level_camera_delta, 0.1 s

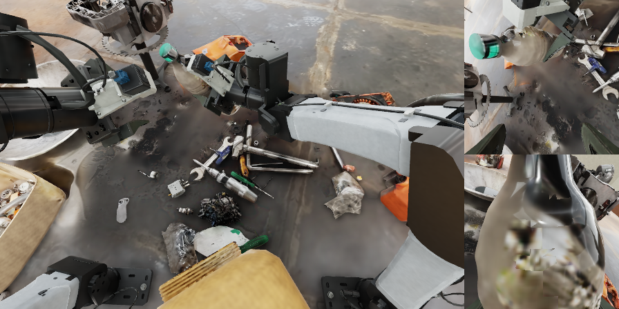R -76 357 389, -80 23 55, 41 -46 79, 74. L -187 289 262, 39 64 66, 35 56 -75, 76. Camera 563, -2 88 47, 100 2 0

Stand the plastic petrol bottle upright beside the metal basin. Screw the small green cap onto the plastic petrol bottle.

R448496499491495511490 L458518491495480502501
